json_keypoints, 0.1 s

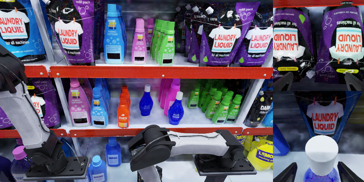R 129 -40 -202, 96 9 -28, 8 -100 -5, 76. L 110 588 225, 83 -1 -56, 2 100 0, 92. Camera -326 40 519, 87 -3 -49, -3 -100 1
{"right": {"points": [14.5, -51.5, -168.5, 125.3, 7.3, -199.6, 133.2, -88.1, -204.2]}, "left": {"points": [10.8, 589.2, 292.2, 111.3, 643.7, 225.3, 109.2, 531.7, 224.9]}}

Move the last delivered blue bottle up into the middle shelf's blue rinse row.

{"right": {"points": [18.5, -55.4, -168.8, 131.1, 1.6, -196.8, 138.3, -94.1, -198.4]}, "left": {"points": [10.9, 589.1, 292.4, 111.4, 643.5, 225.6, 109.4, 531.5, 225.1]}}
